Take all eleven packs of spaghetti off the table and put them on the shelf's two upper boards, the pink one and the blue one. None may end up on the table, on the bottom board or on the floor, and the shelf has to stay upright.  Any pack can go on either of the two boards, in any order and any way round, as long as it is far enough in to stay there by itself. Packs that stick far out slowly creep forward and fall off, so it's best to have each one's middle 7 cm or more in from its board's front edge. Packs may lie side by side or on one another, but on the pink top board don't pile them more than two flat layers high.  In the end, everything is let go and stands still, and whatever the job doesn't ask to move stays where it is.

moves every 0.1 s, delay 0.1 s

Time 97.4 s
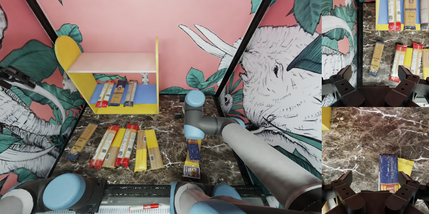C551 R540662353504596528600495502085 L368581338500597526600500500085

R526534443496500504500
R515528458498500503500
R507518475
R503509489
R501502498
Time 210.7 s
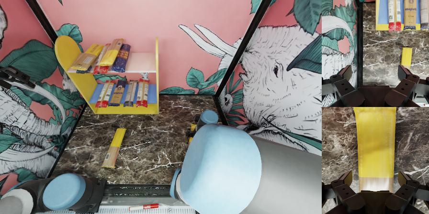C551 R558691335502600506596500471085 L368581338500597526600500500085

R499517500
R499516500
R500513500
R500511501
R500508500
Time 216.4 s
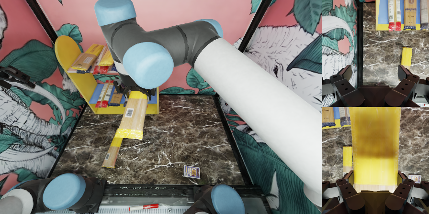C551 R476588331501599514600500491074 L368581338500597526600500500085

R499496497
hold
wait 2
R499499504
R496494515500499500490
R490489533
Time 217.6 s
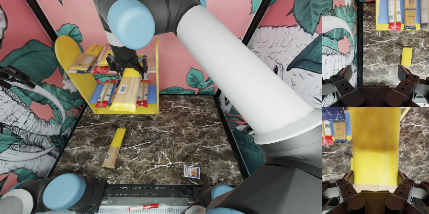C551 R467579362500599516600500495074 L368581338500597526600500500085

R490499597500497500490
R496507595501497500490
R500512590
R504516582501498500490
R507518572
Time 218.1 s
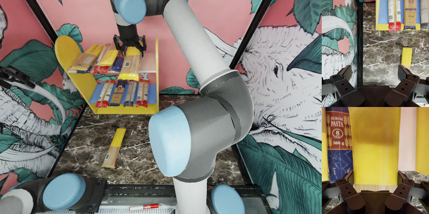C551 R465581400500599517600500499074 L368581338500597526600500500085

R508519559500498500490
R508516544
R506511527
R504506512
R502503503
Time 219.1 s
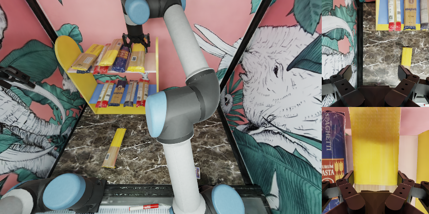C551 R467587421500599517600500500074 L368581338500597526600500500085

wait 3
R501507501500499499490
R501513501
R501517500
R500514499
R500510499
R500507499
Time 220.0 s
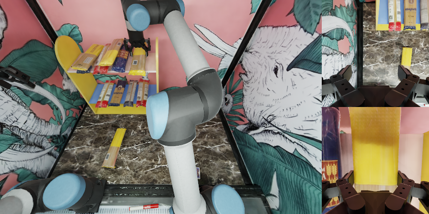C551 R467594422500599517600499501074 L368581338500597526600500500085

R500504499
R500502499
R500500499501500500514
R500500499501500500511
R501499499501500500511
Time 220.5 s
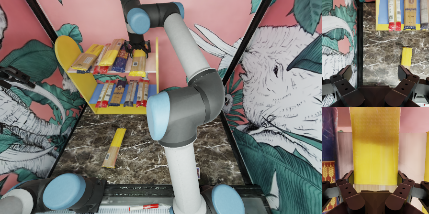C551 R467596422500599517600500501076 L368581338500597526600500500085

R500498499500500500507
R500492497
R500487496
R500486496
R500488494
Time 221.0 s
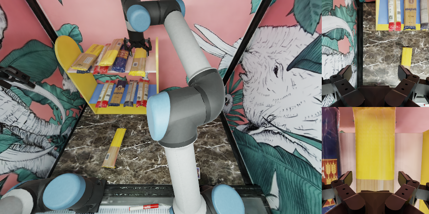C551 R468592421500598518600500501085 L368581338500597526600500500085

R499490491
R499491489
R498489488
R499488487
R499489488
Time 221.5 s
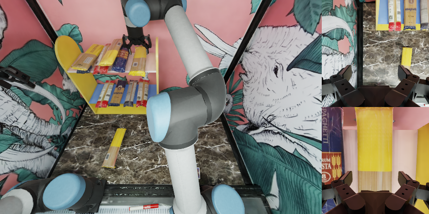C551 R468587417500598517600500501085 L368581338500597526600500500085

R499493492
R499497496
R499499497
R499499498
R499499498
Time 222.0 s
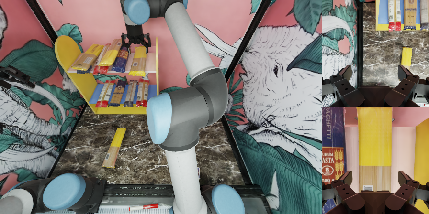C551 R468586416500599517600500501085 L368581338500597526600500500085

R499499498
hold
hold
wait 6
R484494477501501500500
R453482426502502500500
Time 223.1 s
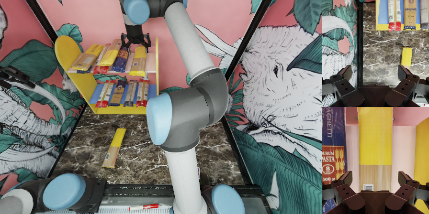C551 R467585414500598517600499501085 L368581338500597526600500500085

R431474377503504500500
R451480407502502500500
R472489434502502500500
R491496476
R493498481
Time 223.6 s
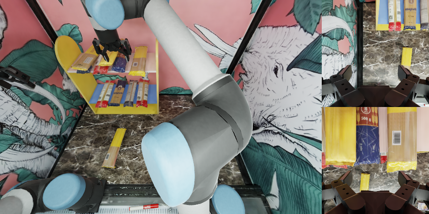C551 R447578376501598521600499497085 L368581338500597526600500500085

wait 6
R497505501
R489519501
R477539498
R466562493500502500500
R459581486
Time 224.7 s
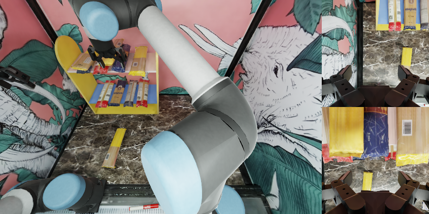C551 R442586376501598521600500497085 L368581338500597526600500500085

R457596477501503499500
R458607466502502499500
R463614453502503499500
R472617443502502500500
R482613435502503500500
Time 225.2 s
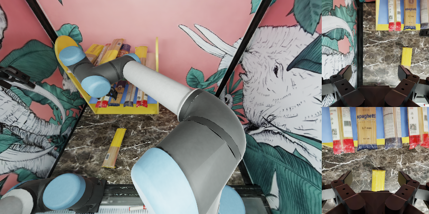C551 R424631363502597523600499493085 L368581338500597526600500500085

R494605431502502500500
R503594430502502499500
R511581434502502499500
R514565443
R514548456
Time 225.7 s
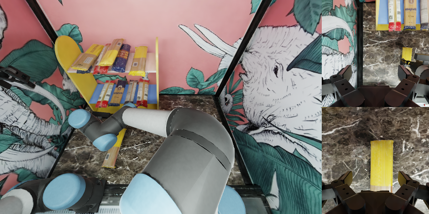C551 R424677331503596527599500489085 L368581338500597526600500500085

R510529472500500500500
R505513487
R502504495
R501501498
R501501498
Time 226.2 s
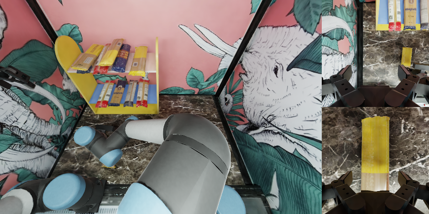C551 R427684324503596527599500489085 L368581338500597526600500500085

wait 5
R499506500501501500500
R499512500
R499516500501502501500
R500516501
R500517502
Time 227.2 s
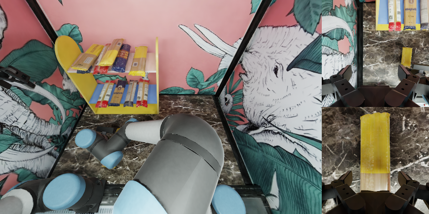C551 R426688324503596528599500487085 L368581338500597526600500500085

R500518502
R501518503
R501517504
R502517505
R501514504
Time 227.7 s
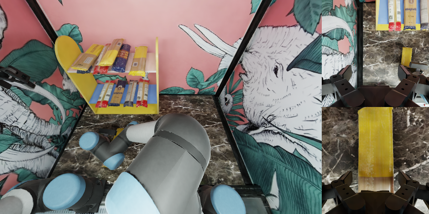C551 R426696325503596528599501487085 L368581338500597526600500500085

R502512504
R501509503
R501507503
R501505502
R501504502
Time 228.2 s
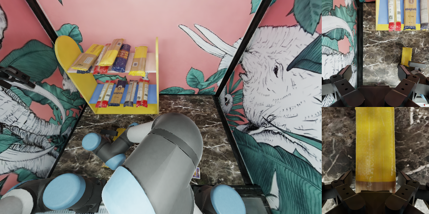C551 R427699326503596528599501487085 L368581338500597526600500500085

R500503502
R500502502
R500501502499500500494
R501500501499500500494
R500499501499500500489
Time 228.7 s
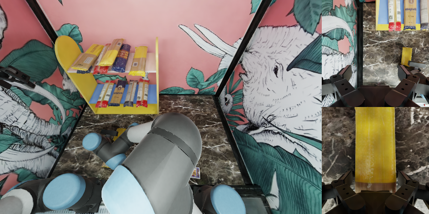C551 R427700326503596528599501487081 L368581338500597526600500500085

R500497502500501500494
R500497502500501500489
R500496502500500500494
R499496502500500500488
R499494501500500500494
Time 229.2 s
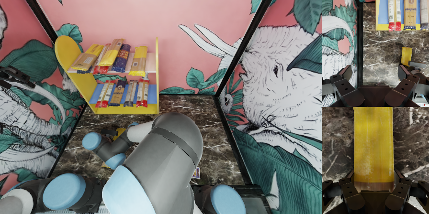C551 R427699326504596527599500486067 L368581338500597526600500500085

R499495502500500500488
R500496501500500500492
R500497501500500500460
R499497501500500500460
R499496501500500500460
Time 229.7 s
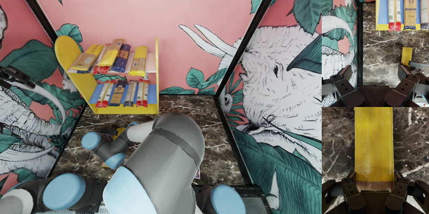C551 R427698326504596527599500486061 L368581338500597526600500500085

R499495502
R499493502
R498491502
R498486502
R498482502
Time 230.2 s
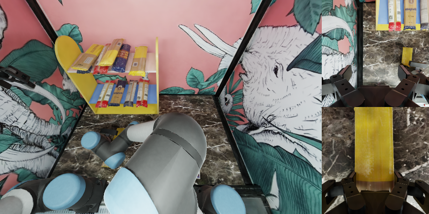C551 R427696326505596527599499487061 L368581338500597526600500500085

R498483502
R498483502
R498482503
R497483503
R497489503
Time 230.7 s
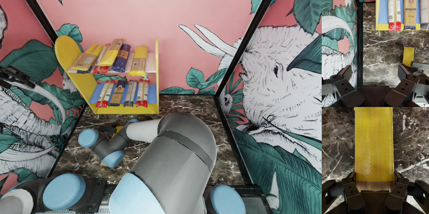C551 R427690325505596527599499487061 L368581338500597526600500500085

R498494502
R498495502
R498496502
R498496502
R498496502
R498497502
R498497502
R498496502
R498497502
R498497502
R498497502
R498497502
R498497502
R499497501
R499498501
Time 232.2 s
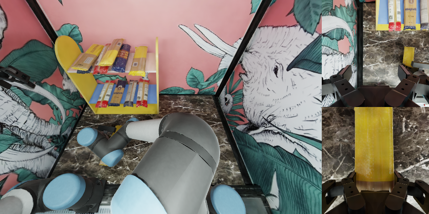C551 R427689326504596527599499487061 L368581338500597526600500500085

hold
hold
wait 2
R499495503
R497481509500499500490
R493460518
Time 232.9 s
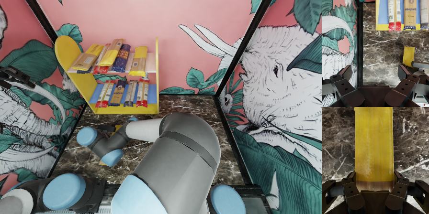C551 R426687326504596527599500487061 L368581338500597526600500500085

R491437526500497501490
R493417531500497501490
R499400532500496501490
R506386530500496500490
R515378524500495500490
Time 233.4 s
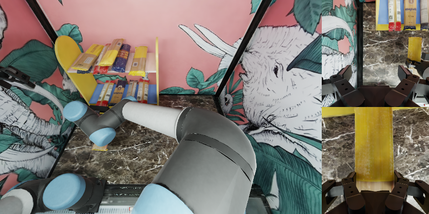C551 R425649340502596527600500492061 L368581338500597526600500500085

R524375517500495500490
R533377508500496500490
R538384500500496500490
R540397493500497501490
R538414489500497501490
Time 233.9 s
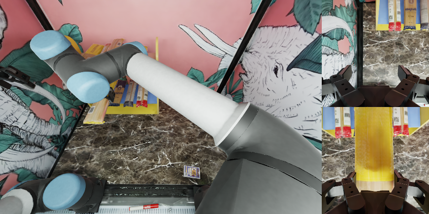C551 R437600343501596527600499498061 L368581338500597526600500500085

R532436488
R521460491500498500490
R509483496
R502495499
hold
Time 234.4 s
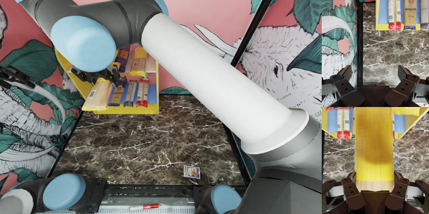C551 R447579339500596527600500501061 L368581338500597526600500500085

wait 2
R500499511
R499499541
R502500582
R509503618
R523509640
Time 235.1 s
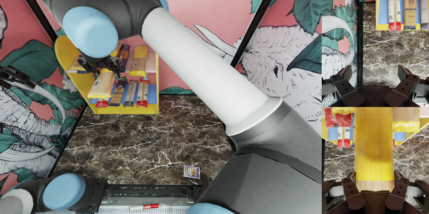C551 R447578357500596527600500501061 L368581338500597526600500500085

R537515645
R548521635
R549521610
R536517571
R518509532
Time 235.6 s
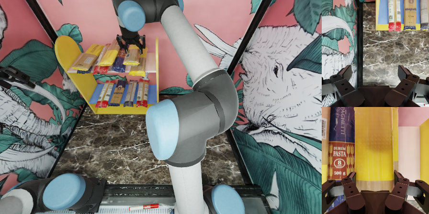C551 R465584415500596527600500501061 L368581338500597526600500500085

R504505508
R500503501
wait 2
R500507500
R500513500
R500517500
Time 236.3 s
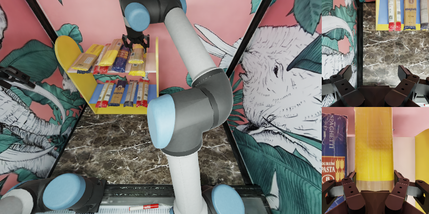C551 R467588420500596527600500501061 L368581338500597526600500500085

R500512500
R500508500
R500505499
R501505499
R501503499501500500524
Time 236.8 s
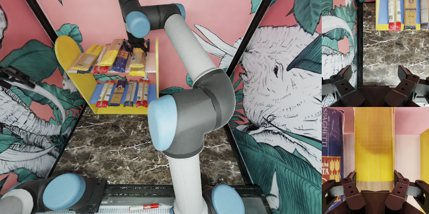C551 R467592420500596527600500501061 L368581338500597526600500500085

R501503499500500500524
R501503499500500500524
R500502499499500500518
R500496497499500499507
R500490494
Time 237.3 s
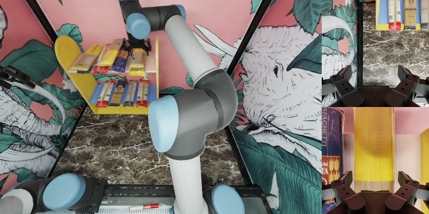C551 R467592420499596528600500501084 L368581338500597526600500500085

R500487492
R500490494
R500490491
R500491488
R499491485
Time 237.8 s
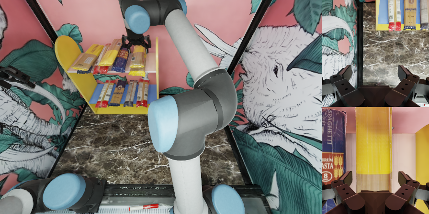C551 R468586417500596527600500501085 L368581338500597526600500500085

R499492486
R499496491
R500499495
R500501498
R500501498
